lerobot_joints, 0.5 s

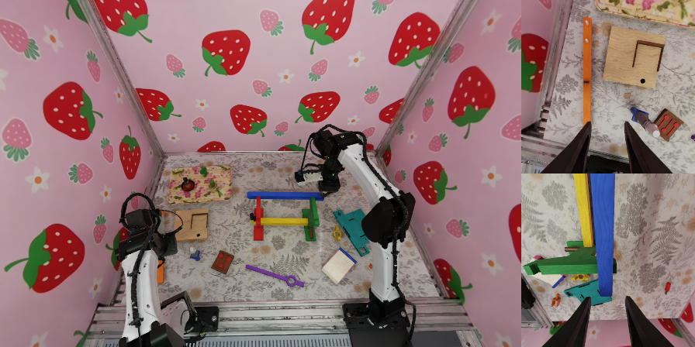R joints 19 123 127 -93 -1 -69, 386 -172 182, 0 3 -100, 100 -4 0, 47. L joints 25 55 44 -56 5 10, 200 385 131, 38 9 -92, 24 -97 1, 45. Camera -107 71 893, 63 -1 -78, -2 -100 0
{"right_j1.pos": 18.8, "right_j2.pos": 123.3, "right_j3.pos": 127.4, "right_j4.pos": -93.4, "right_j5.pos": -1.2, "right_j6.pos": -69.5, "right_grip.pos": 50, "left_j1.pos": 25.1, "left_j2.pos": 55.4, "left_j3.pos": 44.0, "left_j4.pos": -55.8, "left_j5.pos": 4.5, "left_j6.pos": 10.2, "left_grip.pos": 47}

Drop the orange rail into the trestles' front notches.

{"right_j1.pos": 18.9, "right_j2.pos": 123.3, "right_j3.pos": 127.4, "right_j4.pos": -93.9, "right_j5.pos": -1.2, "right_j6.pos": -69.5, "right_grip.pos": 51, "left_j1.pos": 35.0, "left_j2.pos": 62.5, "left_j3.pos": 37.2, "left_j4.pos": -37.5, "left_j5.pos": 10.1, "left_j6.pos": 20.2, "left_grip.pos": 48}
